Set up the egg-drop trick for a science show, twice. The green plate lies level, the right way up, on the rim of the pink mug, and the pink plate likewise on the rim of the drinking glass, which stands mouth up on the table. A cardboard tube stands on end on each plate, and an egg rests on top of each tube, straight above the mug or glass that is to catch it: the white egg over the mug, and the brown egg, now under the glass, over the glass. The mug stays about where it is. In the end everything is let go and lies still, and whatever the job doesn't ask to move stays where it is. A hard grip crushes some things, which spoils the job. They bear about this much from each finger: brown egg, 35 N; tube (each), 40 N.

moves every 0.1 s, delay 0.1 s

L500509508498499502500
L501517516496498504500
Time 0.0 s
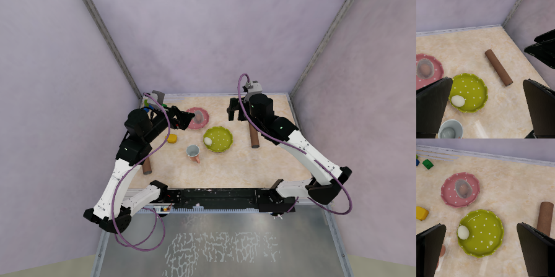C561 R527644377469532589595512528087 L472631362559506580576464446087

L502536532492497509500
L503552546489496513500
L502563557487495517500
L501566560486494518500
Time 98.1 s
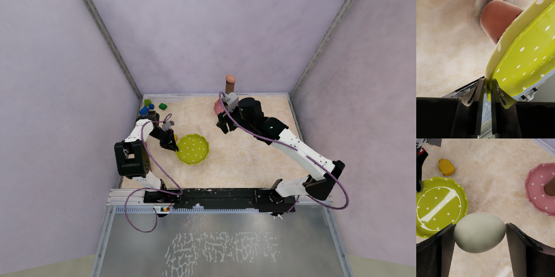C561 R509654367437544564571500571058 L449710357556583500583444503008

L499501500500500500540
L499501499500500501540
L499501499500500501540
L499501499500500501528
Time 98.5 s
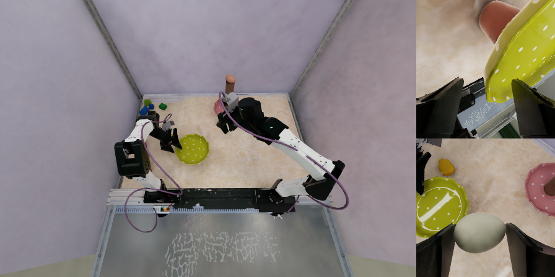C561 R509654367437544564571500571058 L449710357556583500582444503070

L499500500500500501505
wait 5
L493489500
L487478500
L476469499500499503500
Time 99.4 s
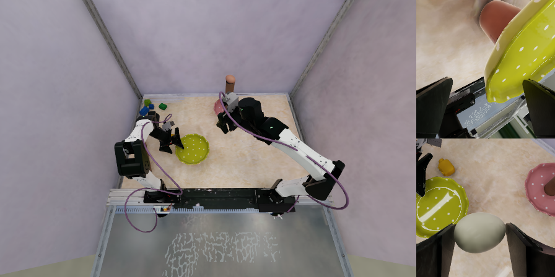C561 R509654367437544564571500571058 L449710356557582499582443504086

L465463501501499505500
L445482496498495514500
L430503491495492522500
L416522488492489529500
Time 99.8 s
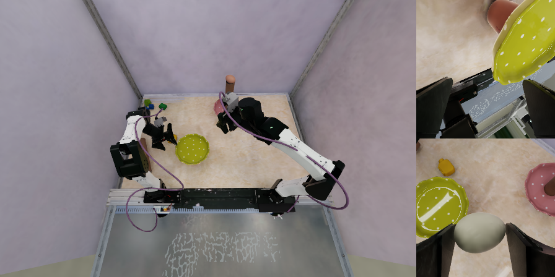C561 R509654367437544564571500571058 L436703358550587504586450510086

L408530489491488533500
L405534490491487535500
L404535492492487536500
L419530493493490531500
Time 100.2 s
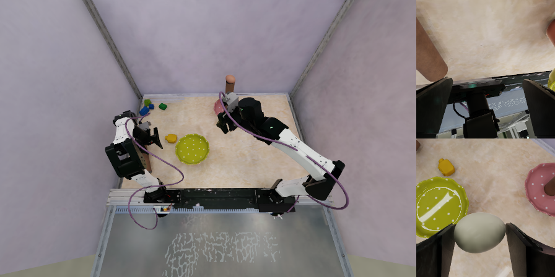C561 R509654367437544564571500571058 L410711355523597503594477527086

L435524495494493526500
L458515497496497517500
L475508498498499511500
L485504498498500507500
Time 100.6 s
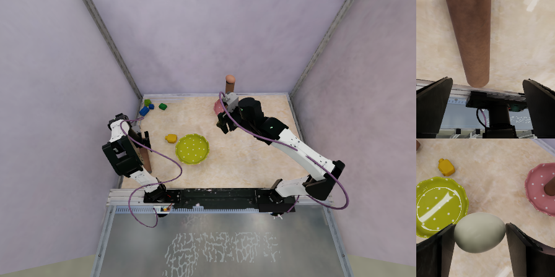C561 R509654367437544564571500571058 L397717355506600500594494533086

L490502497498500505500
L492502496498500504500
L494502497498500503500
L495502497
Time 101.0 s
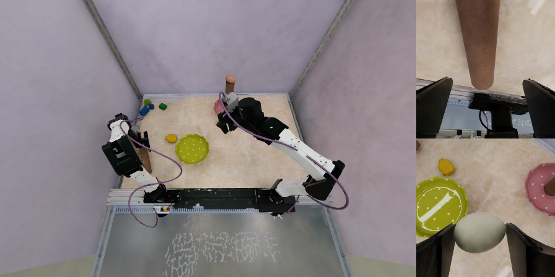C561 R509654367437544564571500571058 L395717355502600500594498534086

L496501498
L498501498
hold
hold
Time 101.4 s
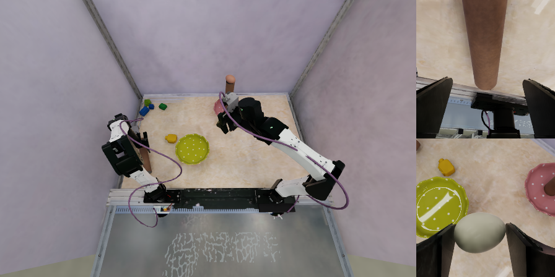C561 R509654367437544564571500571058 L394717354501600499594500534086

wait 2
L500512497
L499523493500498500500
L499532493
L497530498
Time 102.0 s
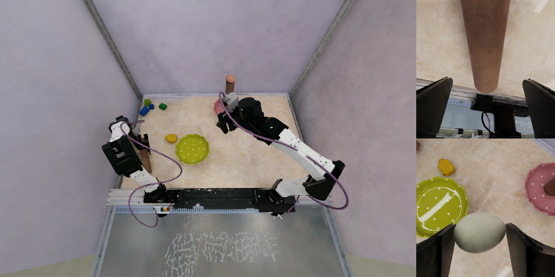C561 R509654367437544564571500571058 L395723351502600496594499534086

L495524504503499501500
L495519507504500502500
L495516507504500501500
L497514506503500501500
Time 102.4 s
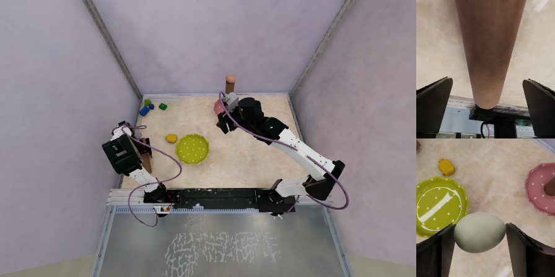C561 R509654367437544564571500571058 L394730351502600497594499535086

L498512505
L499511504
L499507504
L499507504
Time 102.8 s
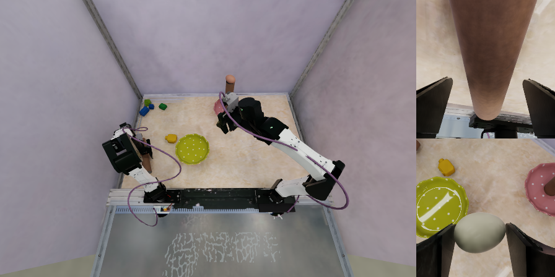C561 R509654367437544564571500571058 L394734351501600498594499535086

L499507503
L500508502
L500506502
L500503502
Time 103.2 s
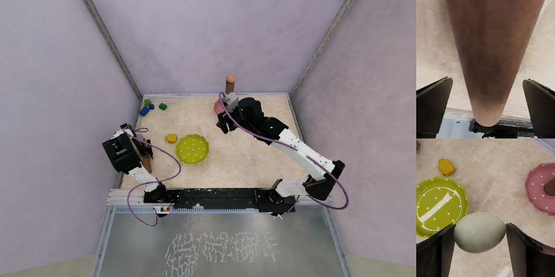C561 R509654367437544564571500571058 L394735351501600498594500535086

L500501502
hold
hold
hold
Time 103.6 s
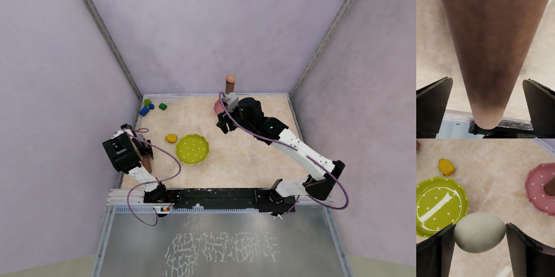C561 R509654367437544564571500571058 L394736352501600498594500535086

hold
L500499501500500500494
L500499501500500500494
L500499501500500500487
L500499501500500500487
L500499501500500500487
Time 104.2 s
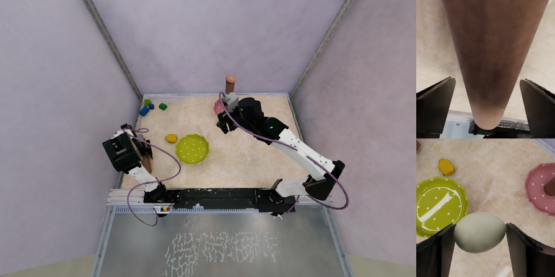C561 R509654367437544564571500571058 L394736352501600498594500535072

L500499501500500500487
L500499501500500500487
L500499501500500500487
L500499501500500500487
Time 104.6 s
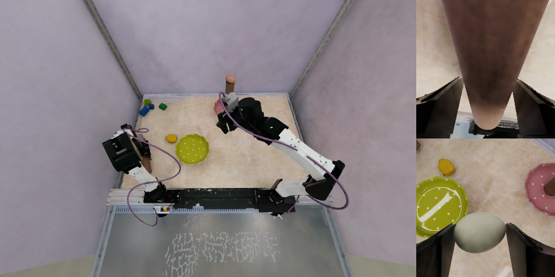C561 R509654367437544564571500571058 L394736352501600498594500535055

L500499501500500500487
L500499501500500500487
L500499501500500500487
L500499501500500500494
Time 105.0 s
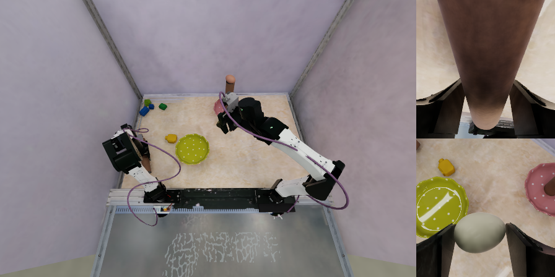C561 R509654367437544564571500571058 L394736352501600498594500535049

L500499500500500500494
L500499501500500500494
L500500501500500500504
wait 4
L499487500
L499475500
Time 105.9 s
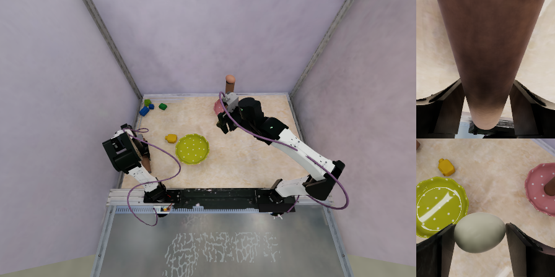C561 R509654367437544564571500571058 L394736351501600498594500535049

L504458503505502503500
L510446505510503506500
L523435508521507511500
L532431514530510515500
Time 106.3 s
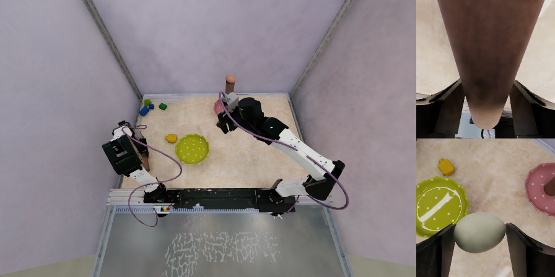C561 R509654367437544564571500571058 L395726352499600502594500533049

L538433516535512515500
L541441513536512513500
L539447515536511510500
L537449519538511509500
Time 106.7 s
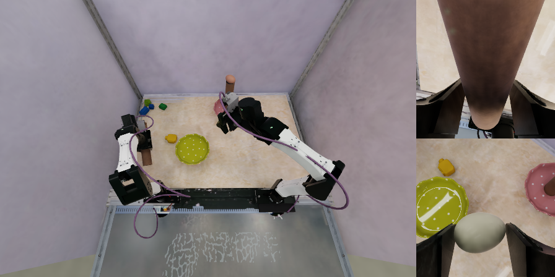C561 R509654367437544564571500571058 L408701357487590542598506518049

L537447522540511506500
L536444525542511505500
L535441527543511502500
L535439528544511500500
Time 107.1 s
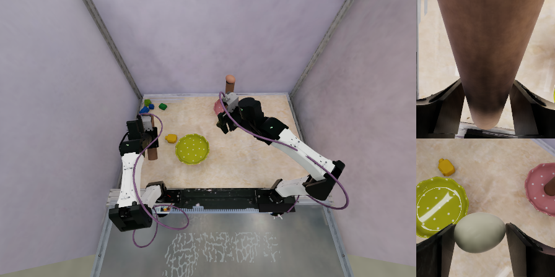C561 R509654367437544564571500571058 L421685360492567574600506505049

L535437529545511498500
L537434529546511496500
L540436525547512493500
L543439521547513490500
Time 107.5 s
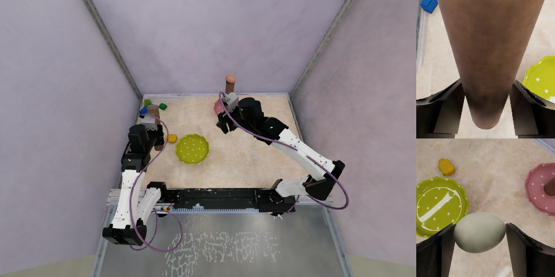C561 R509654367437544564571500571058 L434670365506535594600505491049

L556449508537520489500
L569455498527527490500
L577471487518532492500
L578491479512534493500
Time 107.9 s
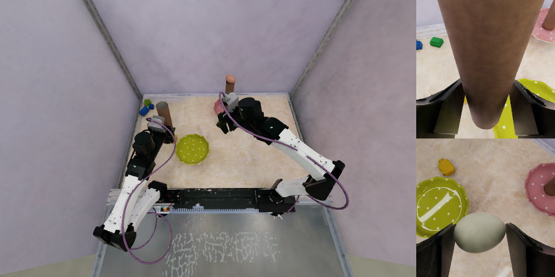C561 R509654367437544564571500571058 L453661364532510594594502467049

L562511481508527494500
L548524484507520495500
L529529491507511494500
L518529495508506494500
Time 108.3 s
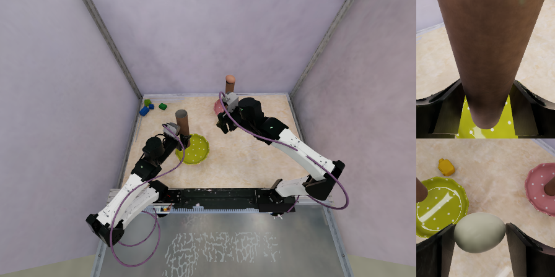C561 R509654367437544564571500571058 L468669359553511584584501446049

L509523499509502493500
L505516501509501493500
L503500503510500492500
L502490503510500492500
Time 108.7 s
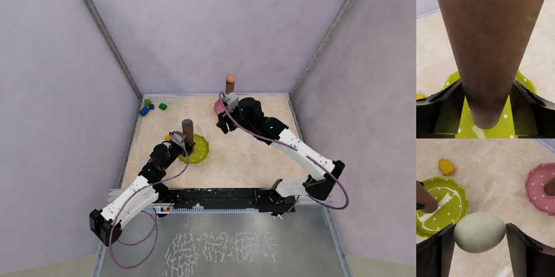C561 R509654367437544564571500571058 L471683357557512581582501443049

L502483503509500492500
L501484502508500493500
L501488501507500494500
L501490500506500495500
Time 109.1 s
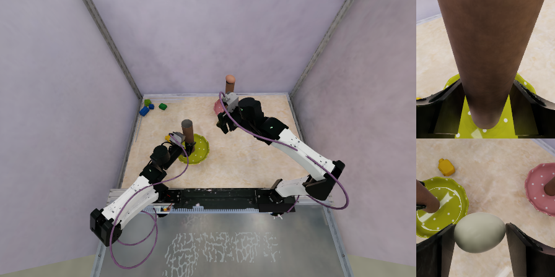C561 R509654367437544564571500571058 L472682358557508582582501443049

L501490500505500496500
L501490501504500496500
L501491501504500497500
L500495501502500498500
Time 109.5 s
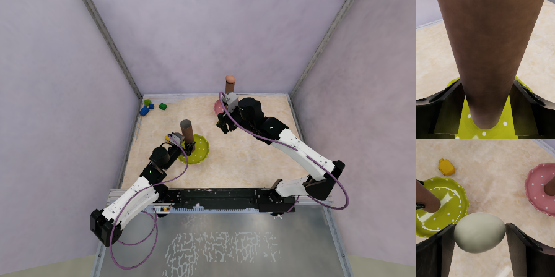C561 R509654367437544564571500571058 L472680358557503582582500443049

hold
hold
hold
hold
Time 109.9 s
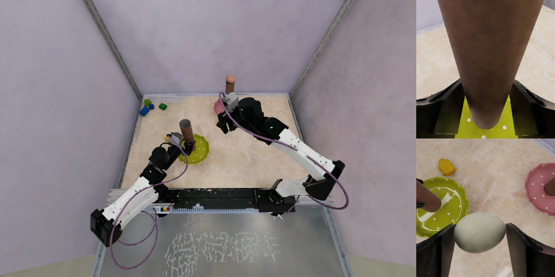C561 R509654367437544564571500571058 L472679358557501582582500443049

L501508501
L502513501
L502516501
L502516502
L502512503
L502510503
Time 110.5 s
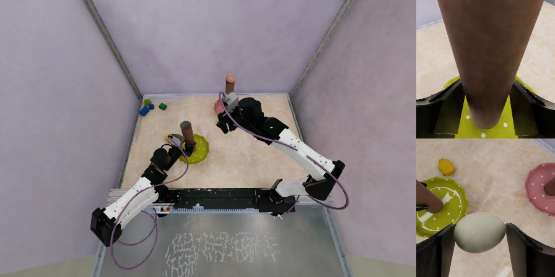C561 R509654367437544564571500571058 L472684358557502582582500443049

L502509502
L501508501
L501509501
L501508501
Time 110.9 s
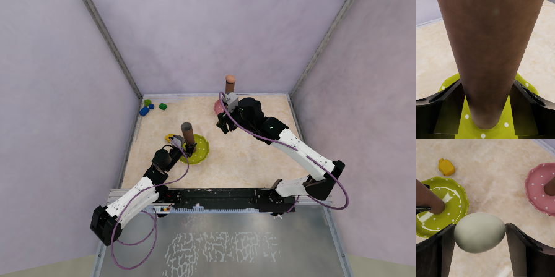C561 R509654367437544564571500571058 L472686359557502582582500443049

L501506501
L501503501
hold
L501502500
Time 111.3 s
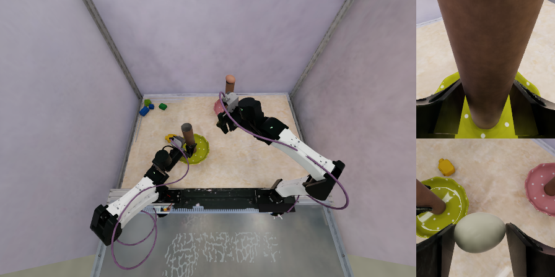C561 R509654367437544564571500571058 L472687359557501582582500443049

L501503500
L501503500
L500503501
L500502500
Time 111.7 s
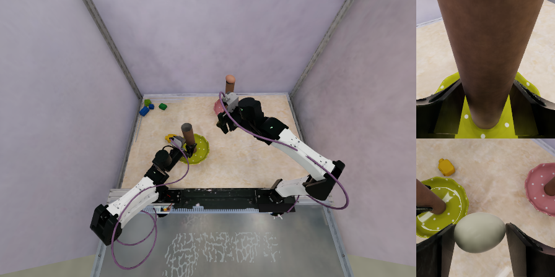C561 R509654367437544564571500571058 L472688359557501582582500443049

hold
hold
hold
L500501500500500500538
L500501500500500500538
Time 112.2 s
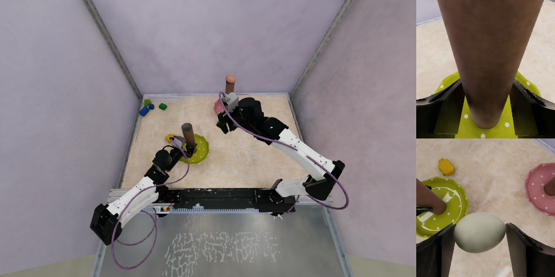C561 R509654367437544564571500571058 L473688359557502582582500443056

L500500500500500500530
hold
hold
hold
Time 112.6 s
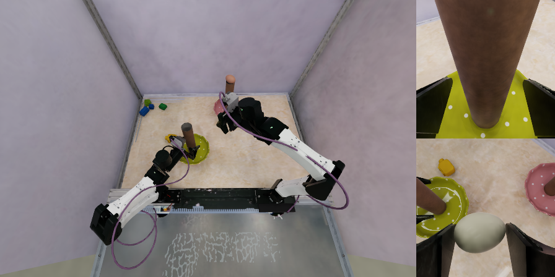C561 R509654367437544564571500571058 L472688359557502582582500443086

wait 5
R496492490501497501500 L494492491
R492483480503495503500 L488486482
R483466460506489506500 L480479471
R478449444509486510500 L476473464
R474439439512484513500 L469473468495496504500
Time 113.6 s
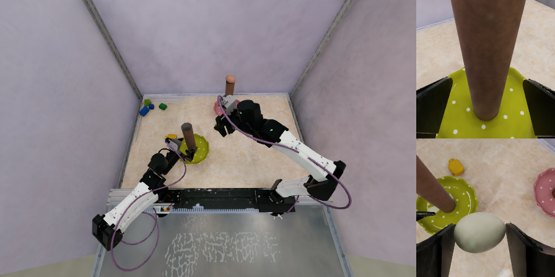C561 R503650357429540557563500578058 L468680352557494582582500443086

R473434441514484515500 L464482473489492507500
R472455468512489512500 L450487488482482510500
R470473494510492510500 L438488499478474512500
R479487510507498507500 L427491509477465510500
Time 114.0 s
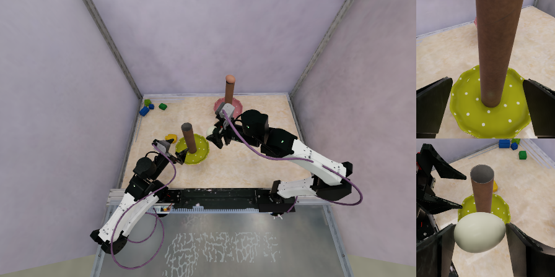C561 R494635340415525546547499588058 L455668347546501589589500454086

R484494512505499504500 L428496512477464507500
R490497509504500502500 L442505508479470505500
R494498506503500501500 L454505505483477503500
R495500506 L476502500489488501500
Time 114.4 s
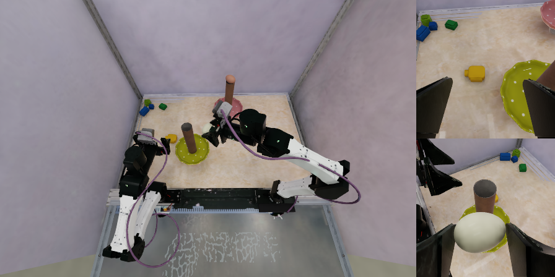C561 R492634342414520547547497588058 L434666352509520597600500491086

R495502506 L489501497494495500500
R496502505 L497499496
R497503504 L500497496
R498502502 L501495497
